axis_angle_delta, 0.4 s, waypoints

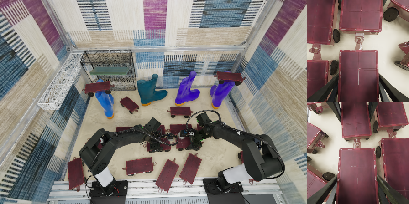R 227 -143 53, 0 57 -82, 100 -2 -2, 75. L 226 14 40, 3 -50 -87, -100 -5 -1, 75. Camera -114 57 879, 63 0 -78, -2 -100 -2

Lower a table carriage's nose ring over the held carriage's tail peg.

right position: -0.2 -0.1 -0.9; rotation: -0.29 0.96 0.00 2.0; gripper: 6.4
left position: -0.2 0.1 -0.1; rotation: 0.58 0.81 -0.11 0.7; gripper: 6.4
